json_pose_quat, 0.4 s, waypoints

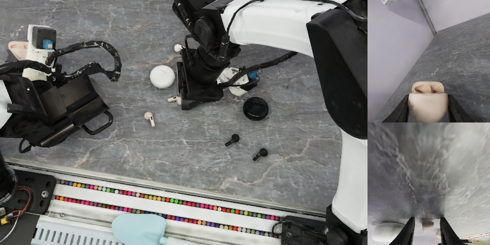R 232 1 14, -11 32 -94, -95 -31 1, 37. L 217 295 99, 80 57 -18, 42 -75 -51, 49. Camera -148 -61 695, 43 8 -90, 17 -99 0
{"right": {"position": [0.232, 0.001, 0.014], "rotation": [0.097, -0.797, 0.579, 0.142], "gripper": 0.037}, "left": {"position": [0.217, 0.295, 0.099], "rotation": [0.350, -0.769, -0.028, -0.535], "gripper": 0.049}}

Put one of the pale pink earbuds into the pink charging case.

{"right": {"position": [0.230, 0.002, 0.014], "rotation": [0.105, -0.795, 0.578, 0.153]}, "left": {"position": [0.217, 0.295, 0.100], "rotation": [0.351, -0.768, -0.028, -0.535], "gripper": 0.008}}
